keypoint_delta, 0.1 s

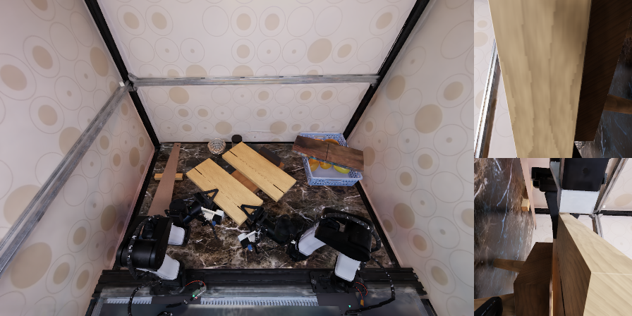R 25 758 350, -80 2 59, -2 -100 0, 78. L -98 745 433, 71 5 70, -1 100 -6, 19. Camera 891, -1 76 65, 100 1 0

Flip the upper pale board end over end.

R536497493476501465478492463 L500483503504475498504513494
